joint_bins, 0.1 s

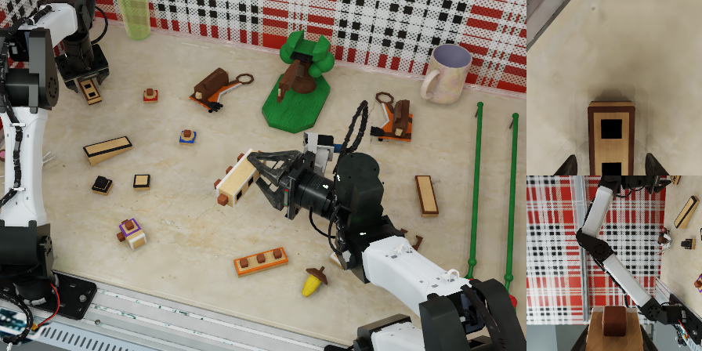R joints 35 56 20 36 -39 91, 192 -41 238, 27 96 0, -1 0 -100, 31. L joints 15 139 118 -56 -7 -29, 503 458 21, 19 17 -97, 70 -71 1, 53. Camera -397 -216 952, 62 17 -77, 27 -96 0

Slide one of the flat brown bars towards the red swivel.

128 128 128 128 128 128 0 128 128 128 128 128 128 143
